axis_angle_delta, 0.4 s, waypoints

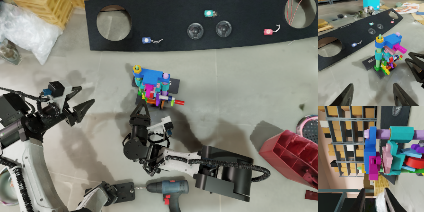R 299 41 217, 97 -25 0, -1 -2 -100, 29. L 327 220 295, 58 -74 -34, -79 -62 -1, 60. Camera 87 17 829, 30 -5 -95, -15 -99 0

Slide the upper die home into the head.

right position: -0.8 -0.5 0.4; rotation: 0.34 -0.13 0.93 0.9; gripper: 3.0
left position: 0.0 -0.1 0.0; rotation: -0.31 0.94 0.15 0.4; gripper: 6.0
